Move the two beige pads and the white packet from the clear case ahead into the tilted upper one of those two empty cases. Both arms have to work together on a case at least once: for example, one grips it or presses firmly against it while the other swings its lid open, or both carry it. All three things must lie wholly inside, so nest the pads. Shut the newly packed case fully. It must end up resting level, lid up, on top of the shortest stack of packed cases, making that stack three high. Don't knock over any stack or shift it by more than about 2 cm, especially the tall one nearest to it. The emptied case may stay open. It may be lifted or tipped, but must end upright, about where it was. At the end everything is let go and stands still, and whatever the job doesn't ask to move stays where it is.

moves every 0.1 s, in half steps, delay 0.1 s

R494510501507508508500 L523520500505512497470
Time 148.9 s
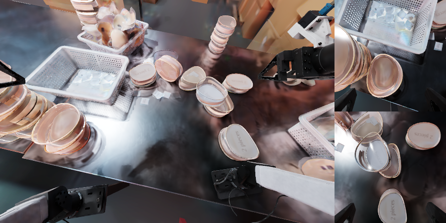C561 R583559314495588548600500510095 L406558295495586551599498513095

R485520502514516515500 L544540499509522495470
R483518503518520517500 L553542499513526494483
R480508510527524521500 L561532505520532495500
R475502517532526523500 L565528510527536495500
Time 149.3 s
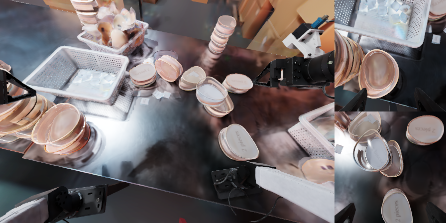C561 R583564312495587550600504503095 L411566293501587550600495506066

R478504518528522523500 L559526513525534494500
R477502521529524525500 L562528514524536493500
R479502524532528525500 L566528516526538493500
R477504521528524523500 L562526514524534493500
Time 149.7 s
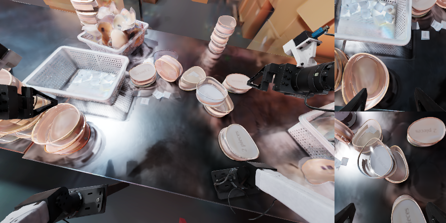C561 R579569312493581559599514492095 L420574293512583554599492491066

R481500519530526522500 L566526512525536492500
R484498524532530523500 L568526515528538492500
R487500522529528520500 L561524512525534492500
R489500521530530522500 L566526512525536492500
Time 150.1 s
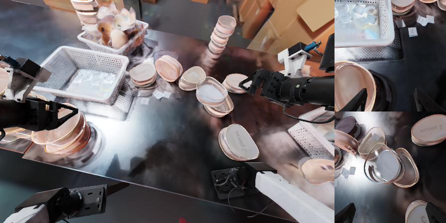C561 R575573312492574567596525484095 L429583292524579557596489474066

R490498522532534523500 L567526514529538490500
R491498520530530522500 L563524511525534492500
R491496520532532523500 L565524510527536491500
R493494523533534524500 L571522513529538490500
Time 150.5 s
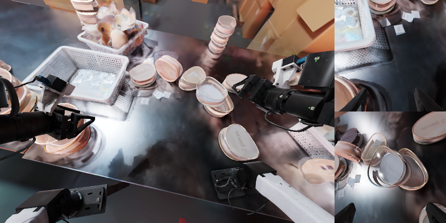C561 R572578313493566574590536476095 L438591292536574557590488459066

R494494520531532521500 L563520511527534491500
R495494519532534523500 L566522509527536491500
R496490521535536523500 L568522513531538489500
R497492518531534524500 L565518510528534488500
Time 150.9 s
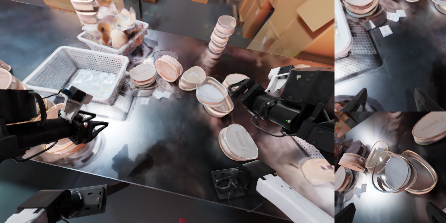C561 R569582314497557582584546471095 L446599292547569555582488445066

R499492517532536525500 L566522509528536488500
R499490517534538526500 L570522512528538488500
R499490514532534523500 L565520510526536489500
R499492514533536524500 L568522508528536488500
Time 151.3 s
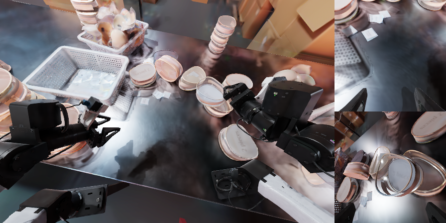C561 R566586314502550587575557466095 L455608291558564550572488432066

R502490515535538528500 L572520510531538486500
R501492513532534525500 L565516507528534488500
R501494513533536527500 L566518509529536487500
R498494513534538529500 L572516510533538485500
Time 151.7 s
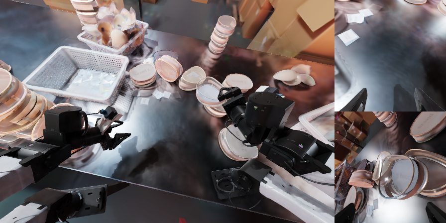C561 R563590315508541591565567464095 L464617290568559544560490421066

R499494510532534525500 L565514507531536486500
R498498508534538529500 L546496507526526489500
R498498508538542533500 L528470511526516489500
R492506507541544536500 L518466510522510489500
